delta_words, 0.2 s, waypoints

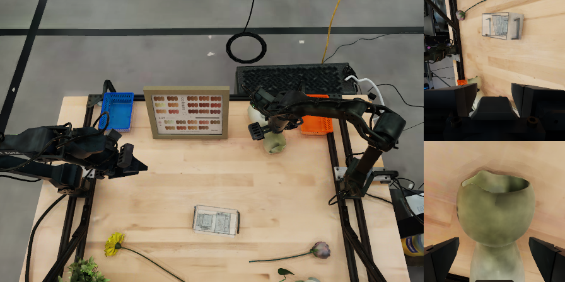R 198 988 472, -3 99 15, -94 2 -33, 79. L -211 792 265, 75 66 -4, -66 75 3, 45. Camera 1047, -1 91 40, 100 1 0

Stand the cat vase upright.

R left 1 down 10 away 1 tipaway 0 open 1 L right 1 tipaway 0 open 1
